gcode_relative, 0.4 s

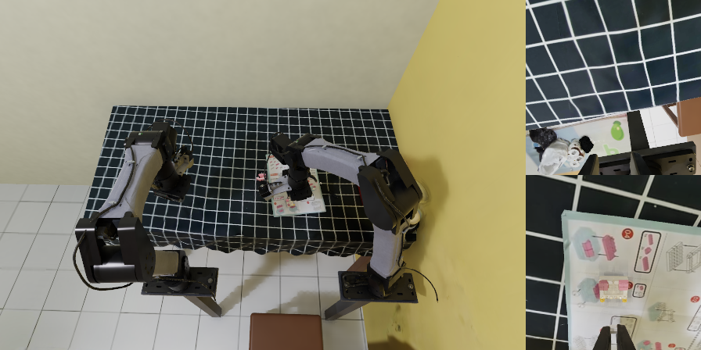R 261 -51 49, -1 -1 -100, 97 26 -1, 6. L 201 293 137, -1 0 -100, -25 -97 0, 25. Camera -174 30 879, 52 2 -85, 3 -100 -1

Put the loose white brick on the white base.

T1 G91 G1 X-0.8 Y2.5 Z-13.6 A0.0 B0.0 C0.0 S4.3
T2 G91 G1 X0.0 Y0.0 Z0.0 A0.0 B0.0 C0.0 S26.2
